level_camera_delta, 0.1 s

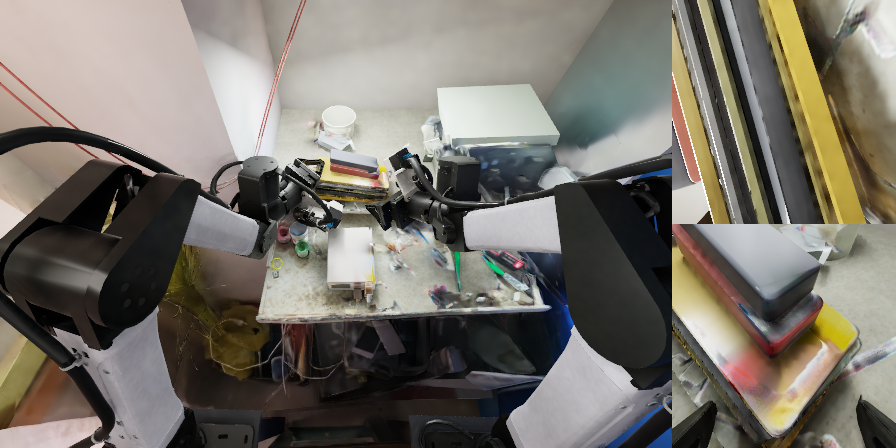R 108 501 402, -54 51 67, 77 -1 63, 92. L -48 475 443, 49 30 82, -38 92 -11, 58. Camera 516, 0 84 55, 100 1 0

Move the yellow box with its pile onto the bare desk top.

R500500500 L482497502501488509504
